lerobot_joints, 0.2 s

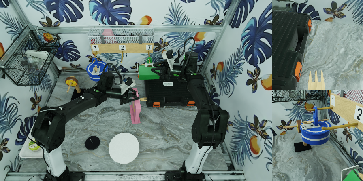R joints -1 106 94 -8 -70 -21, 474 -159 340, 33 94 -11, 94 -33 2, 35. L joints -24 109 83 -5 49 22, 376 -60 223, 10 -93 -35, -99 -13 6, 31. Camera -127 -58 898, 63 0 -78, -1 -100 0
{"right_j1.pos": -0.7, "right_j2.pos": 105.6, "right_j3.pos": 94.4, "right_j4.pos": -8.4, "right_j5.pos": -69.6, "right_j6.pos": -20.7, "right_grip.pos": 38, "left_j1.pos": -23.8, "left_j2.pos": 108.7, "left_j3.pos": 82.5, "left_j4.pos": -4.7, "left_j5.pos": 49.3, "left_j6.pos": 22.3, "left_grip.pos": 33}

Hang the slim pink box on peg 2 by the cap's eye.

{"right_j1.pos": -1.2, "right_j2.pos": 107.1, "right_j3.pos": 95.2, "right_j4.pos": -3.0, "right_j5.pos": -70.1, "right_j6.pos": -16.4, "right_grip.pos": 39, "left_j1.pos": -23.9, "left_j2.pos": 101.1, "left_j3.pos": 77.9, "left_j4.pos": 7.1, "left_j5.pos": 40.0, "left_j6.pos": 14.2, "left_grip.pos": 26}
